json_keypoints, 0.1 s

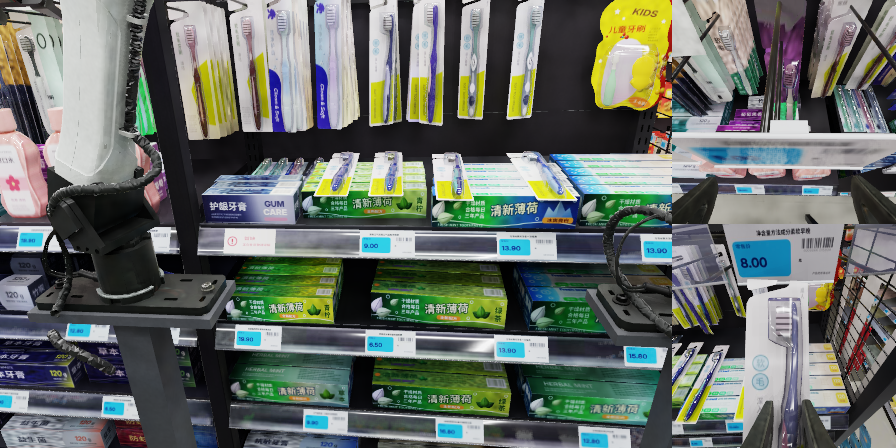R 120 -304 286, 96 -1 -27, -3 -100 -5, 20. L 190 478 306, 83 2 -55, 1 -100 -2, 94. Camera -427 1 281, 91 14 -40, 13 -99 -5
{"right": {"points": [4.1, -302.5, 318.6, 120.0, -283.8, 286.7, 119.0, -323.9, 284.9]}, "left": {"points": [90.2, 475.6, 372.7, 191.0, 421.2, 305.4, 189.4, 535.2, 307.5]}}

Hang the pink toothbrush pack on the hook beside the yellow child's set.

{"right": {"points": [12.6, -302.7, 319.1, 128.4, -291.4, 286.6, 126.9, -319.3, 283.6]}, "left": {"points": [90.2, 475.5, 372.8, 191.0, 421.1, 305.6, 189.4, 535.0, 307.6]}}
